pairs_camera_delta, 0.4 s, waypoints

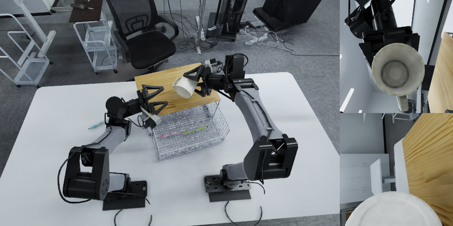R 79 -134 727, -87 -14 48, 35 52 78, 71. L -28 -63 700, 94 -33 6, 14 53 84, 91. Camera 854, -1 -52 -85

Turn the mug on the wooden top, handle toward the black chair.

R: position x=-5 y=-4 z=-18 rotation rx=+0.4 ry=-2.9 rz=-0.4 grip=-19 | L: position x=-4 y=-4 z=-9 rotation rx=+5.4 ry=-0.7 rz=-0.2 grip=+1
